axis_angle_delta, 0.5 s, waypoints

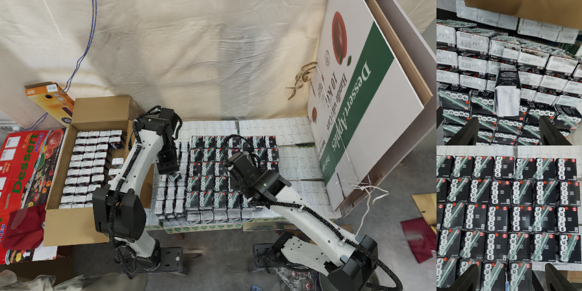R 239 -102 192, 56 0 -83, 0 -100 0, 67. L 294 159 162, -1 0 -100, 98 19 -1, 61. Camera -81 3 967, 49 -2 -87, -4 -100 0

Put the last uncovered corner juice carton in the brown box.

right rotation: 0.66 -0.75 -0.01 0.1; gripper: 6.8
left position: 0.0 0.1 -3.8; rotation: -0.03 0.36 -0.93 2.3; gripper: 6.2
